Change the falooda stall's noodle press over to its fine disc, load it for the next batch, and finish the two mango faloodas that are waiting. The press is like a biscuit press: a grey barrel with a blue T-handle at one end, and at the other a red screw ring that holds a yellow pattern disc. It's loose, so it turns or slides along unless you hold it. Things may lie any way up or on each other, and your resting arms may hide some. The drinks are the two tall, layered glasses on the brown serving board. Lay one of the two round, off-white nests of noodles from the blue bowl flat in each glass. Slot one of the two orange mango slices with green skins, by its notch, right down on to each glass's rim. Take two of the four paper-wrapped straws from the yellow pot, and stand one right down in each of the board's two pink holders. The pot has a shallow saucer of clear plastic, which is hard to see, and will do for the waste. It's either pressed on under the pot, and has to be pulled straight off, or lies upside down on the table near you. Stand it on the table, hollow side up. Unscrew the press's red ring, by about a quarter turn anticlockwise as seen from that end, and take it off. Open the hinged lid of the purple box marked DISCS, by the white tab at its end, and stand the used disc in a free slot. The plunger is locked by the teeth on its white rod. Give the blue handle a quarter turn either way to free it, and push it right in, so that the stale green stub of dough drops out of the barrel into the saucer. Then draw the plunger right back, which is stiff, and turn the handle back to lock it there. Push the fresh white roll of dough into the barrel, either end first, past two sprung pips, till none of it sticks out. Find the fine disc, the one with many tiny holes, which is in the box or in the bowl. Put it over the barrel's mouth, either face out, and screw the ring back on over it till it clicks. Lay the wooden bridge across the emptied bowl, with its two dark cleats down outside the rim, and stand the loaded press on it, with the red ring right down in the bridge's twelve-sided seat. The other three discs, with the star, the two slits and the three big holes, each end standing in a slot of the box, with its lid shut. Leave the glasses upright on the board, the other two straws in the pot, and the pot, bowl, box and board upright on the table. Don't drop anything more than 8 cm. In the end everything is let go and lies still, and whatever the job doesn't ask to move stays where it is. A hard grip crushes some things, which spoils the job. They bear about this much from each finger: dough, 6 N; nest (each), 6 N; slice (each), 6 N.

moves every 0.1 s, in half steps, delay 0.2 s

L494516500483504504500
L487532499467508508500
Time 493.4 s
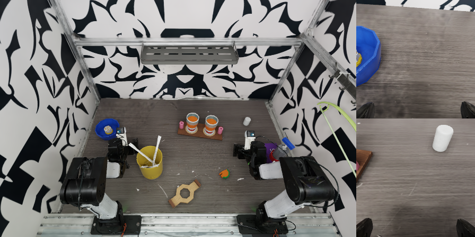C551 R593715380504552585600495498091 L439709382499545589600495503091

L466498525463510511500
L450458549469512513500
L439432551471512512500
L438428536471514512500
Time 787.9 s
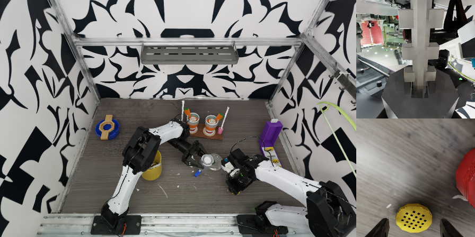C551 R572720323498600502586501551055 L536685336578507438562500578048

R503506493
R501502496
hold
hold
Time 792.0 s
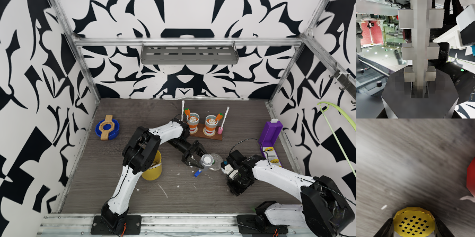C551 R573723321501600497585501552042 L536685336578507438562500578048

R516428472488498493500
R493394480494486498500
R474374483499474502500
R454364490504466506500
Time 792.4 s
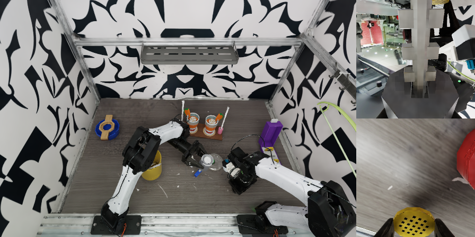C551 R573714320501600496585501553042 L536685336578507438562500578048

R446366495506464507500
R433380510505468509500
R422396527503470508500
R413418538504474506500
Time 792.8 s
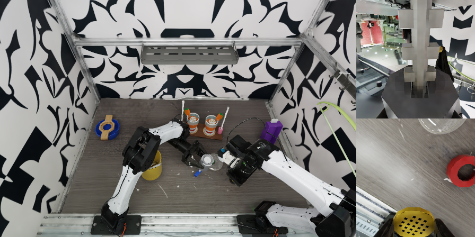C551 R563690323494600506575501566042 L536685336578507438562500578048

R407432544506476507500
R414446537506480507500
R422456533504482506500
R441472524502486505500
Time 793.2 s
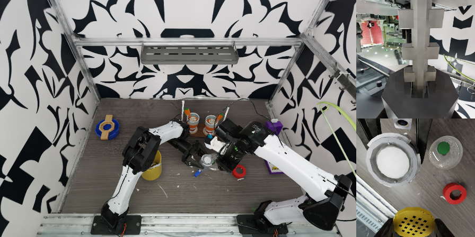C551 R548674331487599511566500575042 L536685336578507438562500578048

R452482517502488505500
R472496506499492502500
R482502501498494499500
R489506500
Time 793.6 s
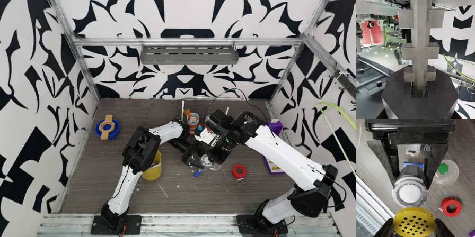C551 R540667335483598513561500579042 L536685336578507438562500578048

R491508501
R491508501
R488508502
R490506503
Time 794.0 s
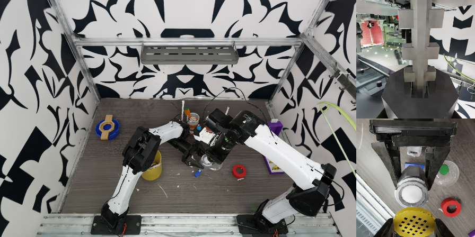C551 R539667335483598512561500579042 L536685336578507438562500578048

R493504501
R495500502
R495498502
R497498503
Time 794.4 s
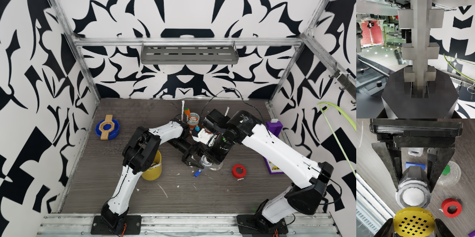C551 R538668335484598511560501580042 L536685336578507438562500578048

hold
hold
hold
hold
hold
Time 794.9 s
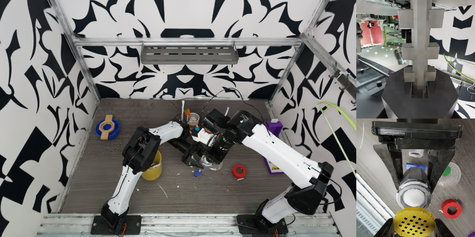C551 R538668335484598511559501580042 L536685336578507438562500578048

R494508504501500503500
R488516508503500503500
R491526507
R495536502
R498534499
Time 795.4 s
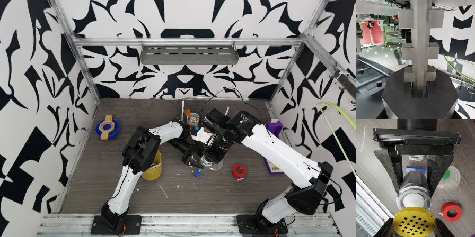C551 R537668336482598513559501580042 L536685336578507438562500578048

R499526497498500499500
R500518496
R502516494
R505514493
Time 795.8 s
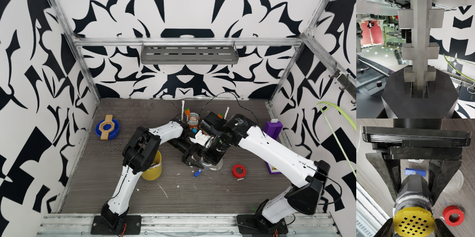C551 R536673337482598512559501581042 L536685336578507438562500578048

R505510493
R505504493
R506504491
R507506492
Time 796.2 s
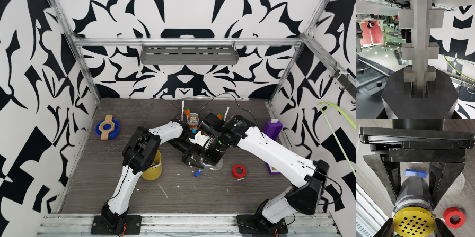C551 R535674337482598512559501581042 L536685336578507438562500578048

R507506492
R507502492
R505498493
R503498497
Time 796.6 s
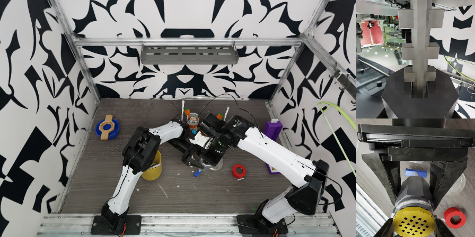C551 R536675337483598511559501581042 L536685336578508438562500578048

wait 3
R503502499499500497500
R503504499
R503504499
R503506499497500497500
R503506499497500497514
R503506499497500497509
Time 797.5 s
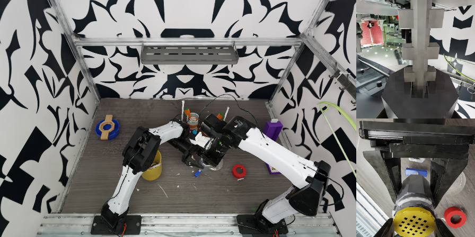C551 R536675336482598512559501581042 L536685336578507438562500578048

R502506501
R502506501
R500504500
R500504500
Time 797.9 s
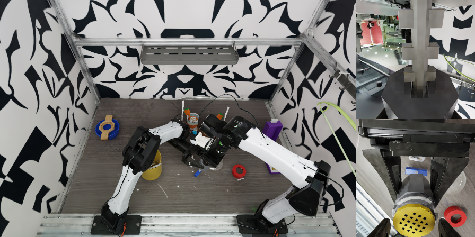C551 R536675336483598511559501581052 L536685336578507438562500578048

R499504502
R503504499499500497500
R505504498497500497500
R510492491498500495500
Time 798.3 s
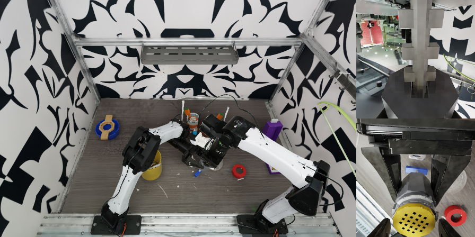C551 R536676336484598510559501581052 L536685336578507438562500578048

R513484488496500494500
R513462494501486496500
R508444501507472499500
R527430535523454501500
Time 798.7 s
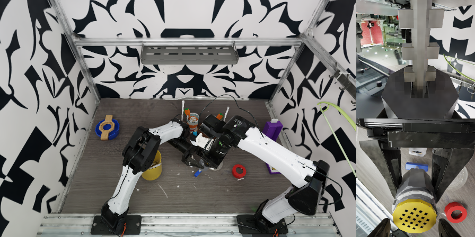C551 R538675335486599509559501581052 L536685336578507438562500578048

R549424565536442502500
R587482574530436489509
R608532565524428477509
R617576543515422469516
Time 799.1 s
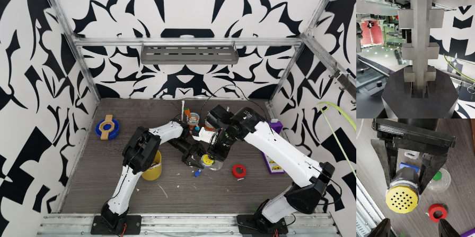C551 R542666341483597514543494590053 L536685336578507438562500578048

R618594534511418468511
R615594525510422474515
R615590518511424478509
R600590508507438483505
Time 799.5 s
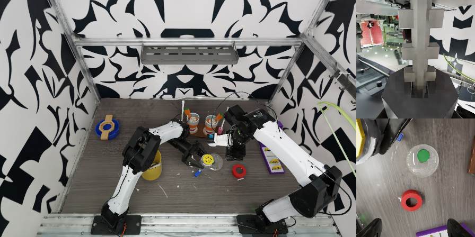C551 R562680346492599510512491599072 L536685336578507438562500578048

R587594503503452486500
R554594500499466491500
R530588499496478494500
R513566501497484497500
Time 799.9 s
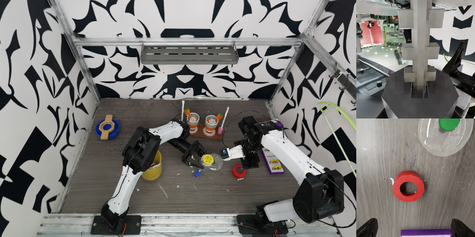C551 R578697344498600504487495599079 L536685336578507438562500578048

R509554499495492496500
R508532501
R507516503
R507506503
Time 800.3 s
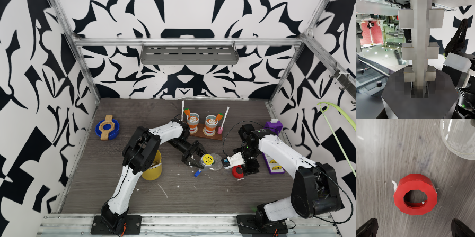C551 R581708343499600500480500598079 L536685336578507438562500578048

R509504499
R510504497
R508504497
R506504496
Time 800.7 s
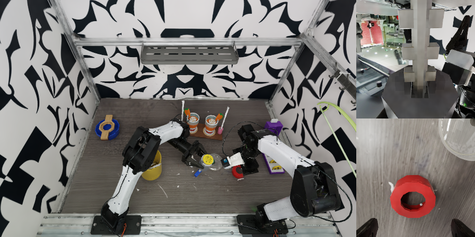C551 R581709343499600501479499598079 L536685336578507438562500578048

R503502497
hold
hold
hold
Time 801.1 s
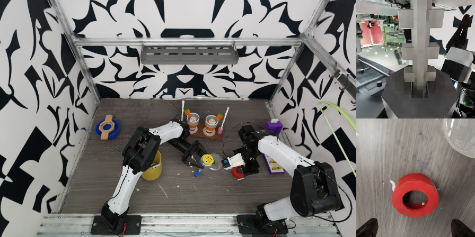C551 R582709343500600500479500598079 L536685336578507438562500578048

hold
R496522509504496501500
R493544519510492502500
R494558515506492500500
R496560511504494500500
R494548509502496501500
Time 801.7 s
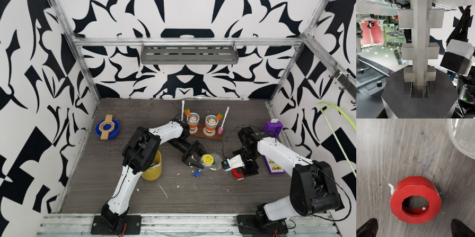C551 R582713343501600501478499597079 L536685336578507438562500578048

R497540503
R496522505
R495510507
R494502509
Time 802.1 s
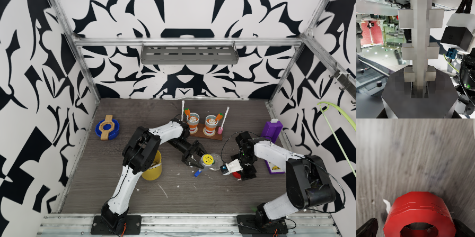C551 R582722342501600499476501597079 L536685336578507438562500578048

R495500507
R495500502
R495500502
R496500500
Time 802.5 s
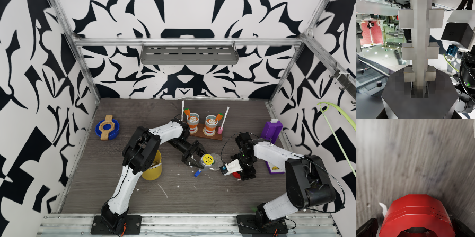C551 R582722343501600501476499597079 L536685336578507438562500578048

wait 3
R499500502498500499473
R499500502498500499473
R499498502500500500485
R499498502500500500489
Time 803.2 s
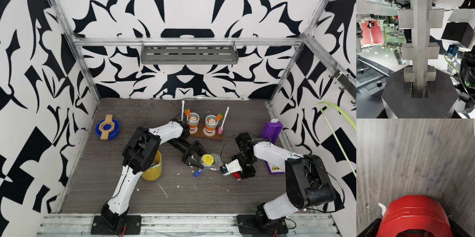C551 R582722343501600501476499597065 L536685336578507438562500578048

R499498502500500500489
R499498502500500500489
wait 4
R502488490496500499490
R504480480490500498490
R503460475490500498490
R504444474490498498490
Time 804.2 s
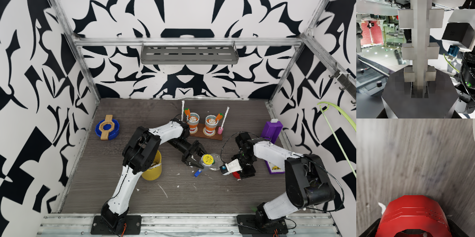C551 R582722343501600500476500597064 L536685336578507438562500578048

R472416478496480500490
R441394481501462503490
R419382470502448505490
R421380455500446504490
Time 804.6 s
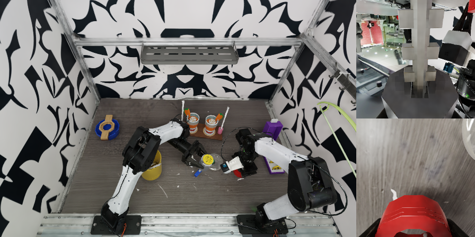C551 R579713342501600498471502596064 L536685336578507438562500578048

R431384436499448504490
R437384425499448504490
R440384424501448507490
R438382430506448511490
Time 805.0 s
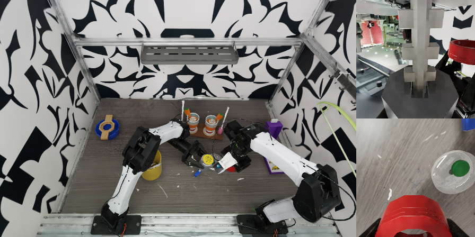C551 R564694339498600504444496583064 L536685336578507438562500578048

R429396456510454513490
R421410481510460513490
R425438504508472512490
R429462517505480509490
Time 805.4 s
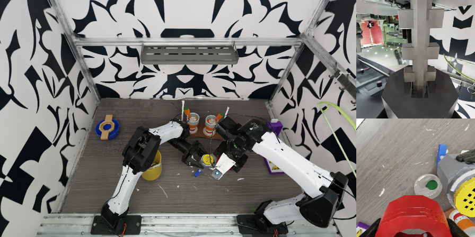C551 R551675332490599510424486564064 L536685336578507438562500578048

R446480515502486505490
R457482511502490505490
R477488504502494505490
R490494498
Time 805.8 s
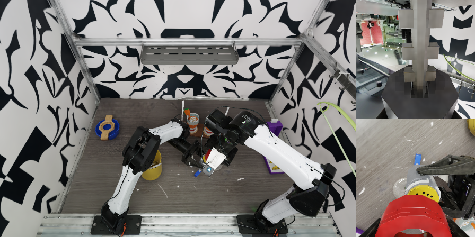C551 R540668335484598512419480555064 L536685336578507438562500578048

R495496496
R495496496
R495496496
R495496496
R496496499
R498496499
hold
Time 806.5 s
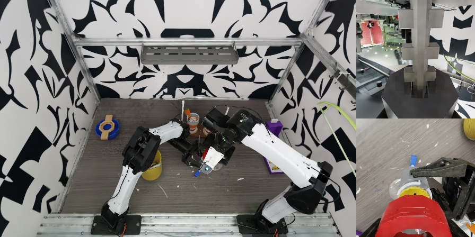C551 R538667335483598512418480553064 L536685336578507438562500578048

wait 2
R498506506501506503490
R494514509500512506490
R497526507498514506490
R498532506497518503490
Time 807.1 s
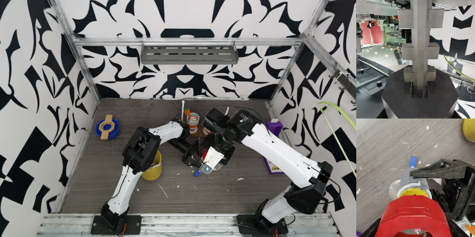C551 R538667335483598512418479553064 L536685336578507438562500578048

R497532507497516503490
R496528509499516504490
R495526507499514504490
R493524506499512502490
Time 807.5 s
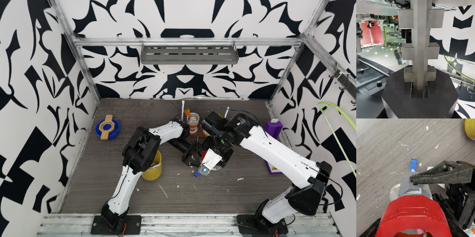C551 R537672335482598511420479557064 L536685336578507438562500578048

R496524505500506500490
R497524503500500500490
R501522503501492498490
R503520503501486496490
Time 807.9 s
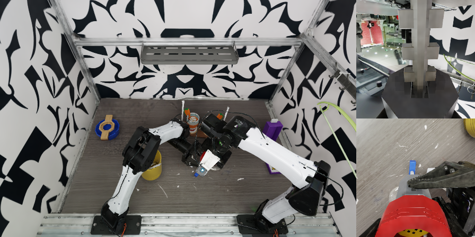C551 R536675336482598511422479559064 L536685336578508438562500578048

R501520503502480494490
R501520503502476494490
R501520503500482494490
R501520503500490496490
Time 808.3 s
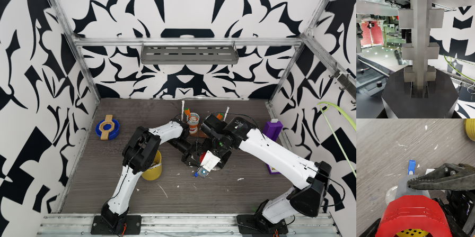C551 R536676336481597512419477554064 L536685336578508438563500578048

R499524502497500497490
R501528503495508496490
R501528503495508496490
R502526501495508496490 L503496499
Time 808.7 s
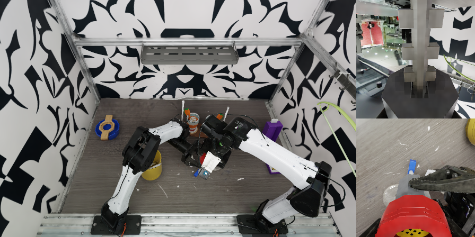C551 R536676336481597512416477549064 L536685336578508438563500578048

R504526500495506496490 L503494499
R504524500493506495490 L503494499
R504524500494506493490 L503494499
R504524500494506493490 L503494499
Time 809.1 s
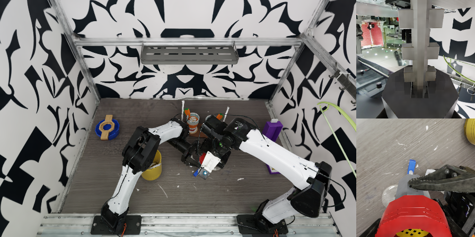C551 R536676336480597513417476550064 L536686336578509438562500578048

R504522500494504493490 L503492499
R504520500496502494490 L502492501
R504516501496502494490 L504488501498498495490
R504514501498502495490 L504486501499498493490
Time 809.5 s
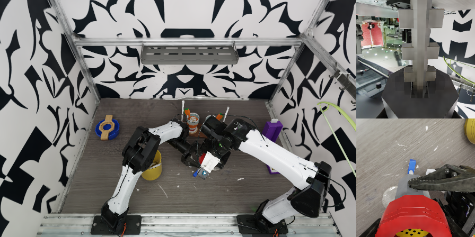C551 R536677336480597512417476551064 L536686336578509438563501578048

R504514501498502495490 L504486501499498493490
R504514501498502495490 L504486501499498493490
R505514504498500495490 L506486502496496494490
R507514505499500493490 L507484505496496494490
